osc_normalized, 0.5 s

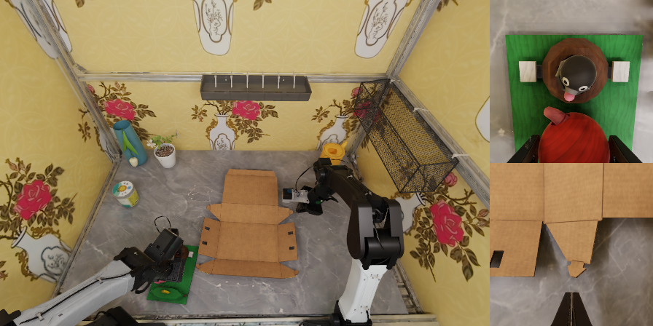R 382 -243 64, 3 37 -93, 100 -6 1, 0. L 182 207 40, 28 -5 -96, -13 -99 1, 57. Camera -68 -16 845, 66 -2 -75, -2 -100 1

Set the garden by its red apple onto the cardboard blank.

[0.000, 0.000, 0.000, 0.000, 0.000, 0.000, 1.00, 0.021, 0.029, 0.303, -0.003, -0.018, 0.018, 0.09]
